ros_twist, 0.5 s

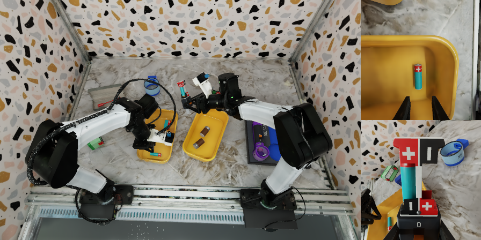R 345 -6 149, 22 89 -40, 75 -42 -52, 44. L 174 139 78, -15 -24 -96, -98 12 13, 27. Camera -136 0 842, 50 3 -87, 3 -100 -2

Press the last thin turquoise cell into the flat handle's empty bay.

right_twist: {linear: {x: 0.000, y: 0.000, z: 0.000}, angular: {x: 0.00, y: 0.00, z: 0.00}}
right_gripper: {position: 0.030}
left_twist: {linear: {x: 0.001, y: -0.012, z: -0.099}, angular: {x: -0.02, y: -0.03, z: -0.01}}
left_gripper: {position: 0.028}
